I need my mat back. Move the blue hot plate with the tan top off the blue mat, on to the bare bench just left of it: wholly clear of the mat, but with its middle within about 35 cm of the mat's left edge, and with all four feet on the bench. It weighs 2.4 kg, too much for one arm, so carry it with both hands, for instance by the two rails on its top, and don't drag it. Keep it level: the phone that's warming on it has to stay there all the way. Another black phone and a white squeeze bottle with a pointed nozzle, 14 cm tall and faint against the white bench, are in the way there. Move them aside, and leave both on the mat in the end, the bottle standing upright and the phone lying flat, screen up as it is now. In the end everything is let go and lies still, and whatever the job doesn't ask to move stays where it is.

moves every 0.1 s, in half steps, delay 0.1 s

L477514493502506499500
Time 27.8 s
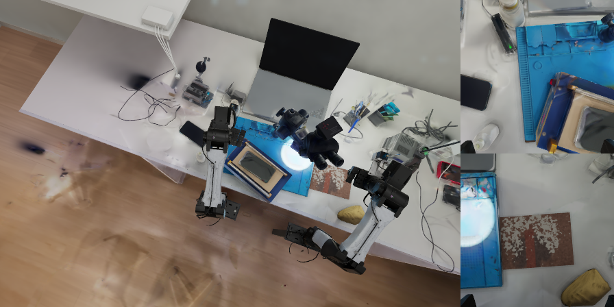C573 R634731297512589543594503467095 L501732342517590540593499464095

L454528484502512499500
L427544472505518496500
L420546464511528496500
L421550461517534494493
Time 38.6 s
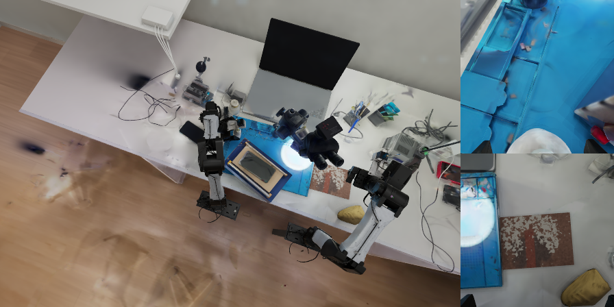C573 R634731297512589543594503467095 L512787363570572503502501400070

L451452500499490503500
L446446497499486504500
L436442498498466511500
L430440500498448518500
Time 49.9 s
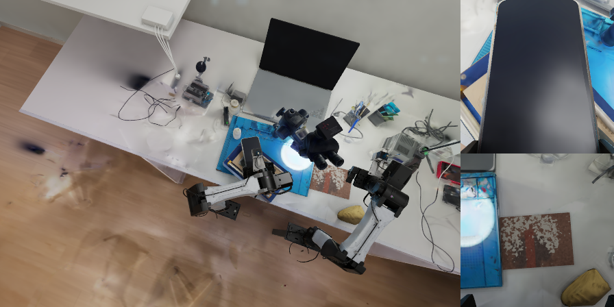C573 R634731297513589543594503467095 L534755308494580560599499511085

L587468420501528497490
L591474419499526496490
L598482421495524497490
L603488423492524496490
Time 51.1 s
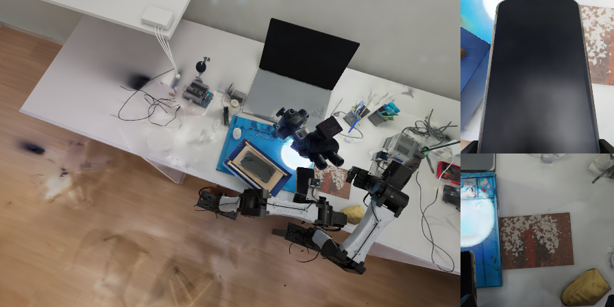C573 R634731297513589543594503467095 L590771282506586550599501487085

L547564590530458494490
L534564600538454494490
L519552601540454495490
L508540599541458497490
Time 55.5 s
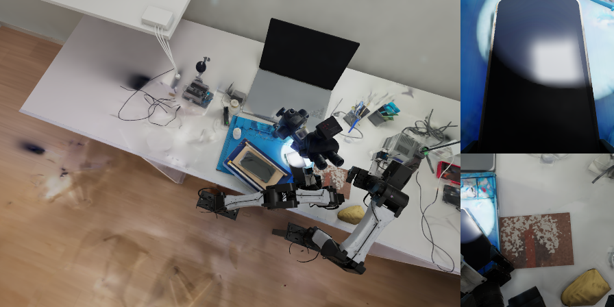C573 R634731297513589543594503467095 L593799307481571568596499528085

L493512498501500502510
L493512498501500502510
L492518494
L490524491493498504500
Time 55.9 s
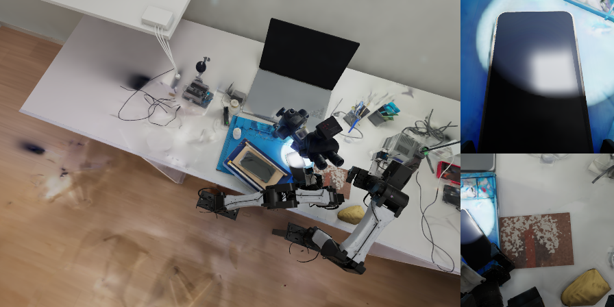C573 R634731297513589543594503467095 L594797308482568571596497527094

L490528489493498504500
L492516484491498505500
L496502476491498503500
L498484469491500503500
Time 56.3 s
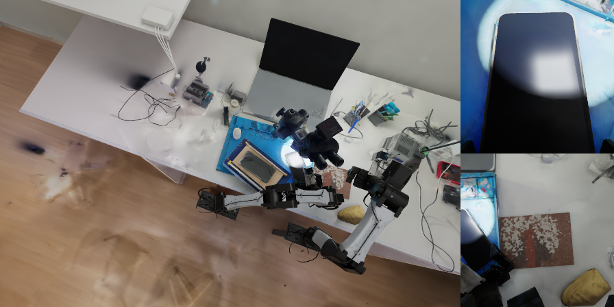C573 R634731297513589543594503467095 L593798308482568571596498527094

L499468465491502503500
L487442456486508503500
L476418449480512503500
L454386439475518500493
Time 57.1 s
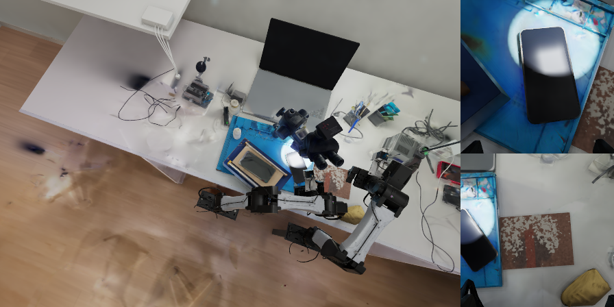C573 R634731297513589543594503467095 L584767294498578563599492514078

L384464493470492506490
L369478519465484503484
L358482542461476503489
R485506488506490498500 L350490555460470501485
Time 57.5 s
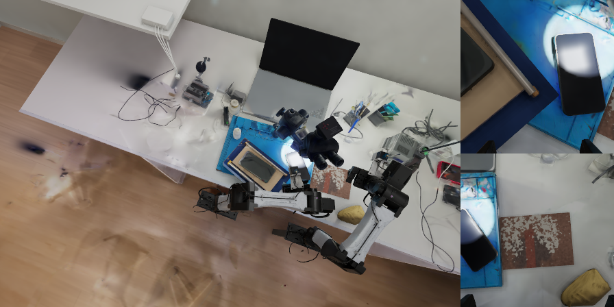C573 R634731297513589543594503467095 L567760295496584555598492520061

R471512476509480497500 L353496554458470500490
R447522461520464496488 L356506549457470498490
R432518455531452492488 L361510545458468493495
R419524460537442490482 L364514540459468491500
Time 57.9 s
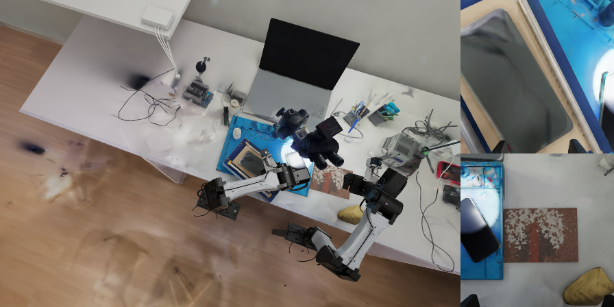C573 R628736290508587548597504477083 L538756309489592537589492546044

R411528473541436490488 L367514537460468488500
R407536493540430493483 L377516529463470485500
R405544507539426495489 L386516526466472482500
R406544521535422499483 L408518516473478482500
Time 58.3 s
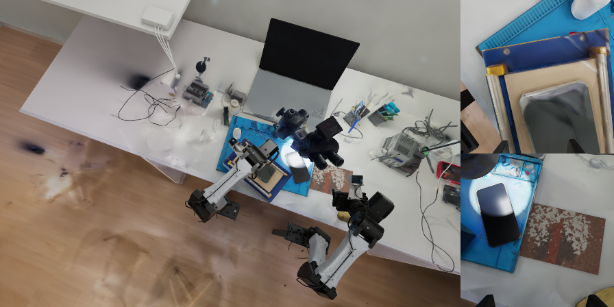C573 R615742283497579562600502502064 L515756317487596524574493566044

R409548531532422502488 L425518515477484480500
R410548539532422502483 L451526510482494483500
R408546541533420504488 L466532512486500484500
R408544541536422507490 L492528509491506486500
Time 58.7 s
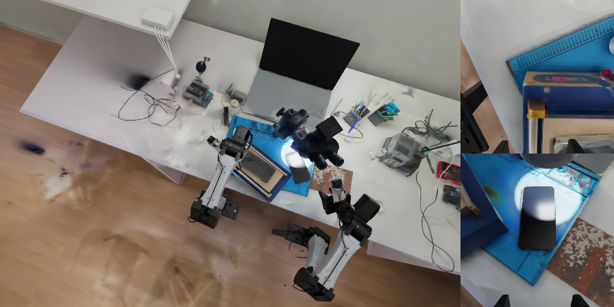C573 R600755287469571563591503541040 L498758320490599512562497578044

R412542540537426509500 L510516511496508489500
R416544539535432511500 L519506513499508490500
R420538539535438511500 L518506511499506490500
R432526542531456511500 L518506509499504490500
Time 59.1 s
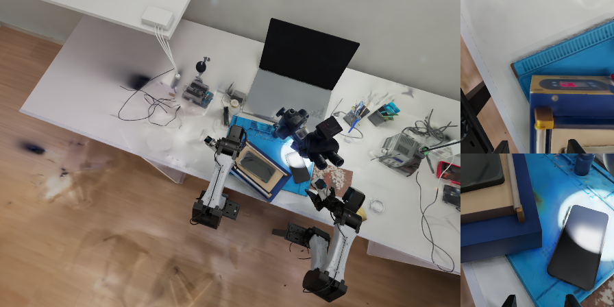C573 R587765292445562555572502570036 L497760320491599510564497577044

R441518543526470508500 L518506509499504490500
R460502532521484506500 L513504508497502492500
R480490522515494506500 L508504506
R492486513508498506500 L504504505
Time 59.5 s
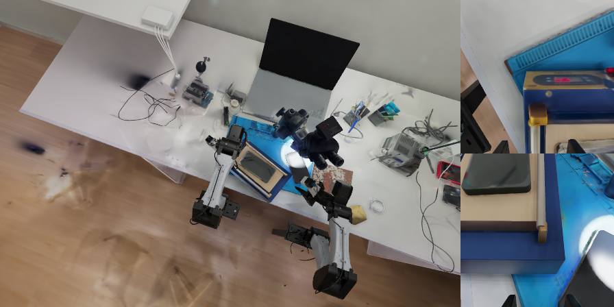C573 R581770296437558552562497578036 L499760320495599510565495576044

R493490504504498507500
R491494499502498506500
R491494497500496506500
R491496497500496506500
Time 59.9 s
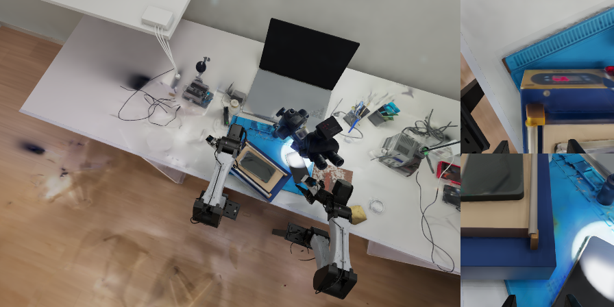C573 R581768298437556554563495578036 L499761321496599509565495576044

R491498497
R495500497
R497502497
hold
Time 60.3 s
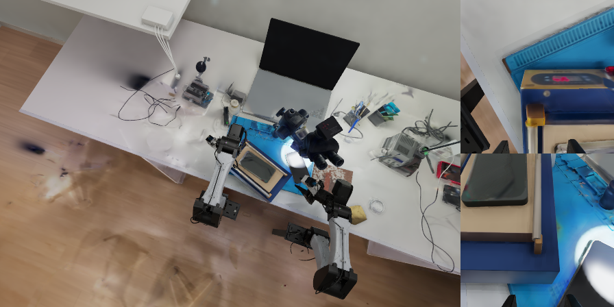C573 R580768297435554554562496578036 L499761321496599509565496576044

R499504498
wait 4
R490500520502504499500 L497516505503500501500
R479500539504508499500 L498534513504500501500
R470506548504510499500 L498554511
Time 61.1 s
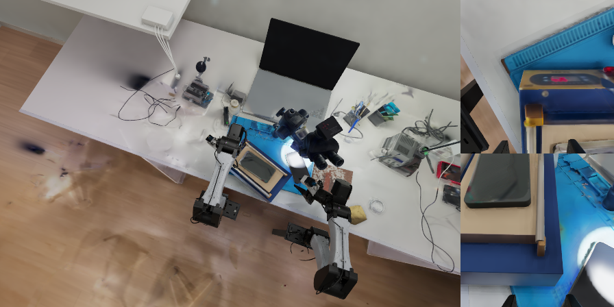C573 R578768297434553552561497579036 L500761321496599510564495576044

R472510556506512498500 L498564507
R480516553505514496500 L503556501
R483518550505512496500 L504548501
R491514543505512496500 L506534500506500500500
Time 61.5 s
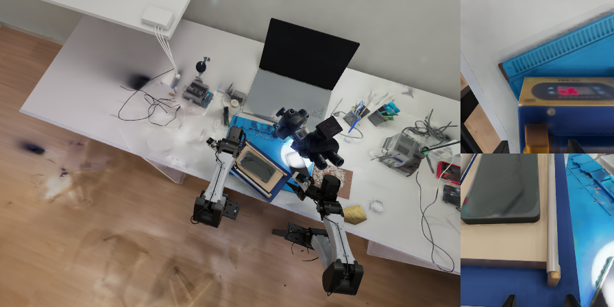C573 R570773302432554550559500580036 L499771321496600508564497577044

R498510537507510496500 L506528498
R501510529507510496500 L508522497503500501500
R501512523505508496500 L508524491
R504508520505508496500 L504518492
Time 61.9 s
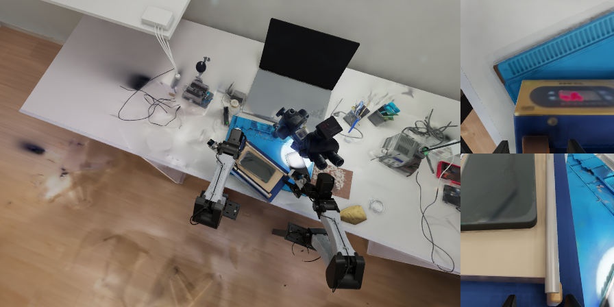C573 R568776304433555550560500580036 L500775321496600509564496576044

R508500518505506496500 L502512493
R510494518507506496500 L499506496
R510494516507506496500 L499506496
R510492516507506496500 L499506496
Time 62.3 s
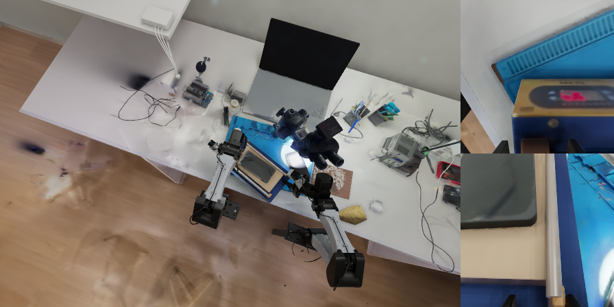C573 R567777305433555550560500580036 L500776321496600509564496576044

R509494514507506496500 L498506494
R508494512505506496500 L498504494
R505496509
R504496505
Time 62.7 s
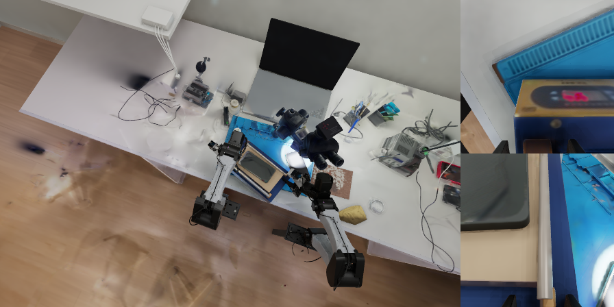C573 R568776306435555553562498578036 L500776320495599510564495577044

R501496504
hold
hold
hold
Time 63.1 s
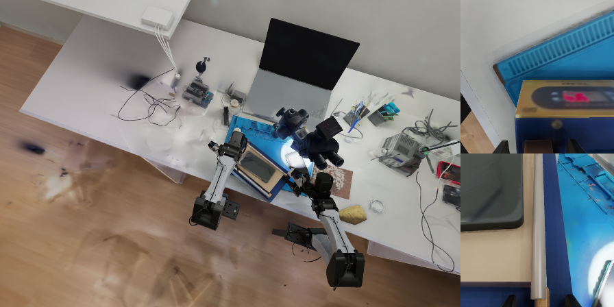C573 R569776307436555554563497578036 L500776320495599510564496577044

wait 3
R500498500500498500494 L504502499
R500498500500498500494 L505502496
R500498500500498500466 L505502496500502500460
R500496500500500500469 L503500497500500500460
R500498500500500500489 L503502497497500499477
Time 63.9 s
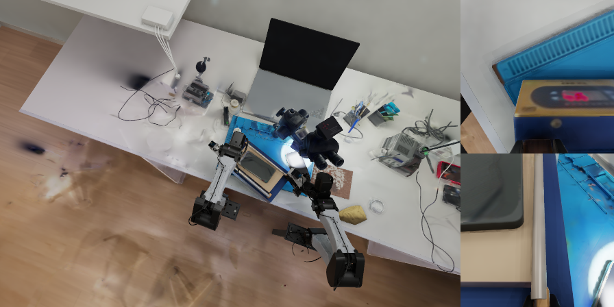C573 R569776307436555554563497578009 L500776320494599510565496576022

R500498500500498500492 L504502499499500498479
R500498500500498500492 L504502499499500498479
R500498500500500500492 L504502499499500498479
R498478501498498501492 L504486499495500497490
R499460503494498500492 L504472501493500498490
R499440504492500501492 L504456501489500498490
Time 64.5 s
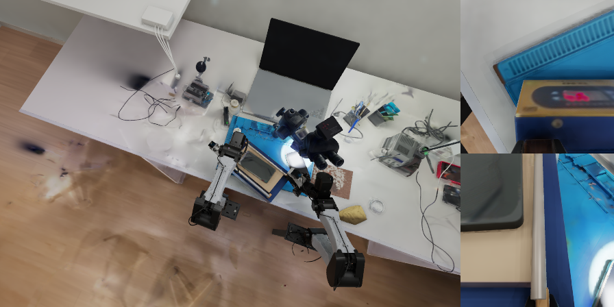C573 R569776306436557552563500578009 L501776320494599509565497576022

R498420507494498502492 L503440501487498498490
R498426511 L503444501491498499490
R494434515510498505492 L499450503
R492444522519496506492 L499456509507496496490
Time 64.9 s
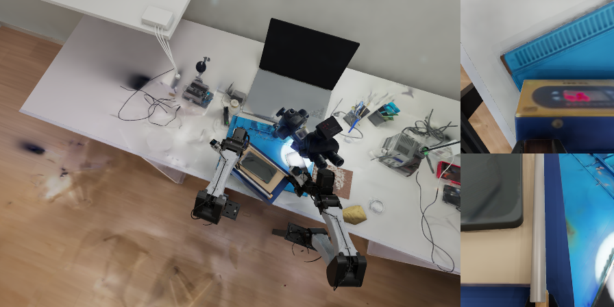C573 R569773304438564545564508577009 L501774319493600500566505575022

R493446523521496506492 L498458511509496497490
R494446525523498505492 L498458511509496497490
R493446523523496505492 L498458511509496497490
R494448525523498505492 L500462513509498497490
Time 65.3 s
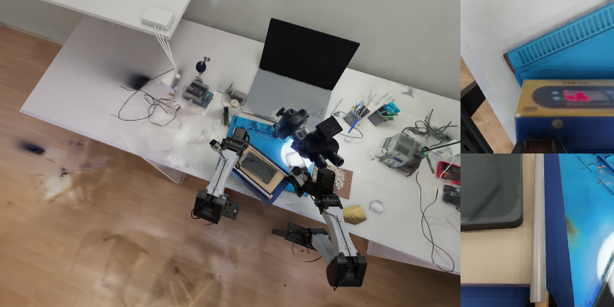C573 R569773304437564544563509577009 L501773318493600499566506575022

R496450527523498505492 L501468516511498494490
R497458522522498503492 L503478514509498495490
R496466518520498502492 L503488509507498496490
R495472516516498503492 L503496508506498498490
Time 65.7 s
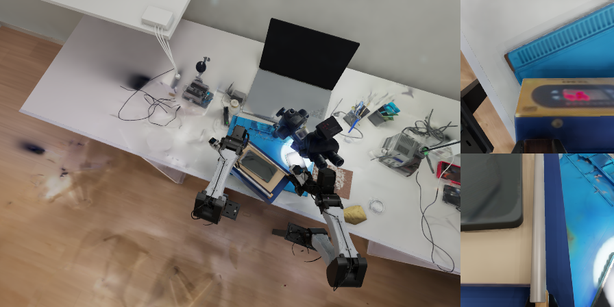C573 R569770305437562546563507577009 L501769319494600502566503575022

R496476514515498501492 L502500506
R496478514513498502492 L502502506
R496480514513498502492 L502502506
R496480514511498502492 L503504503
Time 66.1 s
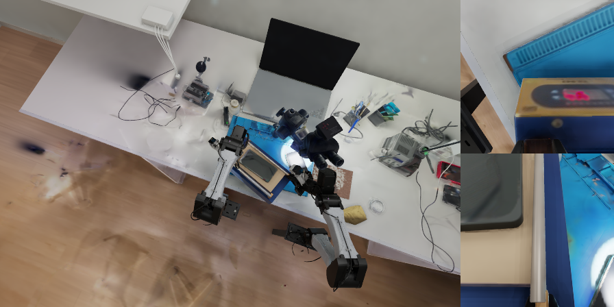C573 R569769306437561547563506577009 L501768320494600503566502575022

R498482511511498502492 L503504503
R497482509509498503492 L501504502
R496484508509498503492 L501504502
R494484508508498504492 L500504500
R494484508509498503492 L502504499
R494484508509498503492 L502504499
R496484508509498503492 L500504500
R497484509508498504492 L500504500
R497486509507498502492 L500504500
R494486508507498502492 L500504500
R494486508507498502492 L500504500
R496486508507498502492 L500504500
R496486508507498502492 L498504501
R497486509507498502492 L497504499
R497486509507498502492 L497504499
R497486509507498502492 L497504499
R497486509507498502492 L497504499
R485486505507496502492 L485502494
R473486503507496502492 L473502488
R446482503507494502492 L447500486498496501490
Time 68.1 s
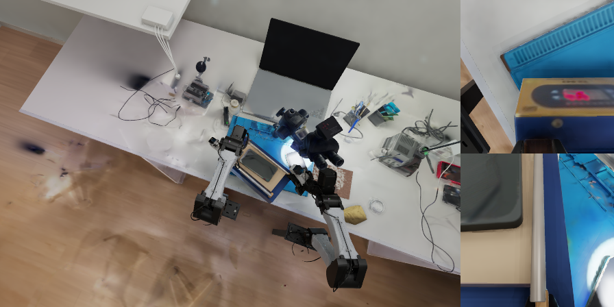C573 R569769306437561548564505577009 L501768320495600503565501576022

R424480507509494501492 L425494485500494500490
R402474522511492502492 L400488498504494501490
R391470539513492500492 L390484512506494500490
R384470562515492499492 L383482535510494499490
